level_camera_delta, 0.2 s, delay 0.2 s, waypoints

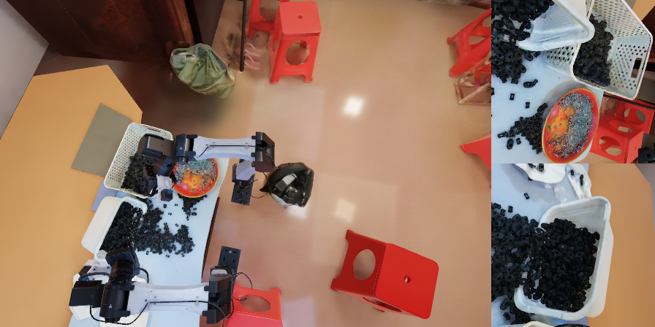R -328 844 153, -54 54 -64, -72 -70 1, 22. L -376 830 -15, -26 68 69, -9 -73 68, 9. Camera 1115, 0 96 29, 100 0 0

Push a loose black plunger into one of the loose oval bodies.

R495431470469480516478 L533451536518472459491
